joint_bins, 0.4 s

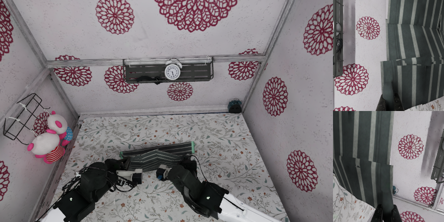R joints 54 68 53 -25 46 -59, 279 -114 238, 91 3 -42, 42 0 91, 11. L joints -37 56 42 -9 -9 73, 284 117 244, 82 -43 -37, -42 -2 -91, 11. Camera -61 -44 887, 69 -1 -72, -3 -100 -2

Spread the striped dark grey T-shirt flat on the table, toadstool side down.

149 126 119 95 129 168 0 107 110 110 109 116 107 0
